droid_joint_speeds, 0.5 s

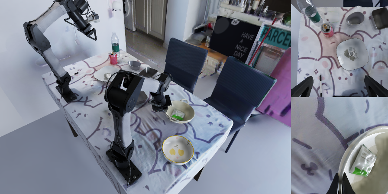R joints 17 94 58 -32 9 -42, 351 -245 61, 39 -3 -92, 77 -54 34, 6. L joints 13 78 99 -84 6 11, 279 378 306, 46 1 -89, 1 -100 0, 92. Camera -189 -709 791, 48 57 -67, 76 -65 0

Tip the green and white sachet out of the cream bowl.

[0.00, 0.01, -0.02, 0.05, -0.02, 0.00, 1.00, 0.00, 0.00, 0.00, 0.00, 0.00, 0.00, 0.00]
